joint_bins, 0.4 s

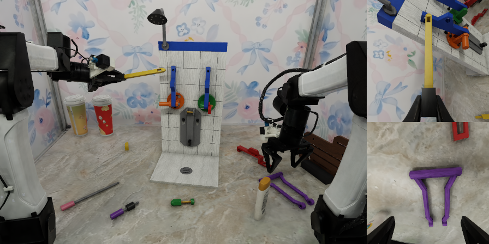R joints -1 86 60 -62 -2 -20, 259 -299 87, 3 4 -100, 33 -94 -3, 88. L joints 8 96 86 -20 64 87, 447 219 317, 50 -84 -23, -54 -9 -84, 18. Camera -317 18 484, 92 -2 -40, -2 -100 1

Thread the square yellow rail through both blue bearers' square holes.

125 135 115 146 132 119 247 130 137 142 139 126 149 8
